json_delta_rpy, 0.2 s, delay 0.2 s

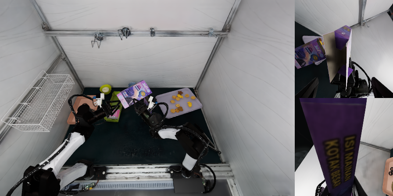R 347 21 317, 68 63 37, 40 11 -91, 26. L 312 118 329, 58 -81 -1, -32 -24 92, 87. Camera -125 -41 927, 63 -2 -78, -2 -100 1

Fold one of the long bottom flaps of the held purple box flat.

{"right": {"grip": 0.22}, "left": {"position": {"x": 13.0, "y": -12.1, "z": 1.5}, "rotation": {"roll": 0.2, "pitch": 0.9, "yaw": -0.2}, "grip": 0.94}}
